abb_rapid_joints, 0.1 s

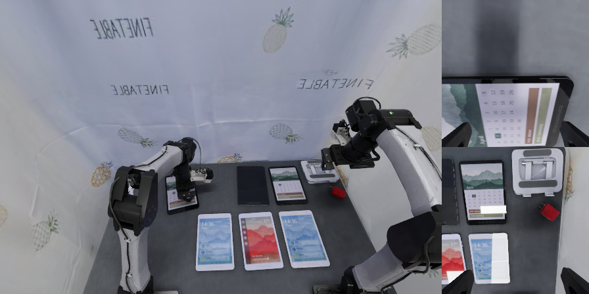R joints -3 94 102 -85 0 -3, 329 -324 248, 22 0 -98, 0 -100 0, 91. L joints -15 121 94 -63 1 63, 382 206 48, -3 0 -100, -98 -21 3, 91. Camera -76 54 812, 67 0 -74, -3 -100 -3
T_ROB_R: MoveAbsJ [-2.8,93.8,102.5,-85.1,0.5,-2.8], vmax, fine, tool0;
T_ROB_R: g_MoveTo 91.2;
T_ROB_L: MoveAbsJ [-15.2,121.0,93.6,-63.4,1.2,62.5], vmax, fine, tool0;
T_ROB_L: g_MoveTo 91.5;

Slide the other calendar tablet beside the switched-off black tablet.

T_ROB_R: g_MoveTo 92.0;
T_ROB_L: MoveAbsJ [-4.4,115.0,86.2,-58.5,0.2,75.3], vmax, fine, tool0;
T_ROB_L: g_MoveTo 92.0;
